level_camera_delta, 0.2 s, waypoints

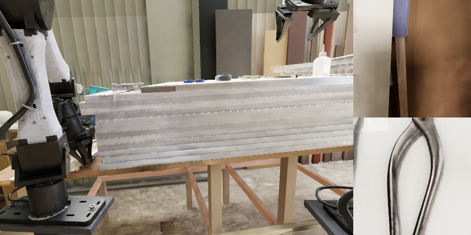R 330 -99 552, -3 79 62, 100 1 3, 82. L -293 233 550, 26 97 1, 96 -26 6, 13. Camera 253, -1 20 98, 100 5 0

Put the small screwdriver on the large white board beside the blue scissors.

R500501500498501500500 L502510499501500499501
